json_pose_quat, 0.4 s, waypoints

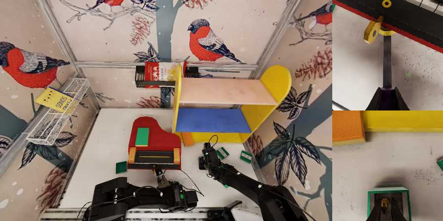R 287 -229 42, 58 1 -81, 1 -100 0, 16. L 131 26 75, 51 25 -82, 44 -90 0, 18. Camera -50 21 875, 67 -1 -75, 0 -100 2
{"right": {"position": [0.287, -0.229, 0.042], "rotation": [0.002, -0.952, -0.005, -0.305], "gripper": 0.016}, "left": {"position": [0.131, 0.026, 0.075], "rotation": [0.068, -0.930, -0.213, -0.292], "gripper": 0.018}}

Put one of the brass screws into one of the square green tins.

{"right": {"position": [0.287, -0.229, 0.090], "rotation": [0.003, -0.953, -0.008, -0.304], "gripper": 0.015}, "left": {"rotation": [0.069, -0.930, -0.213, -0.291], "gripper": 0.001}}
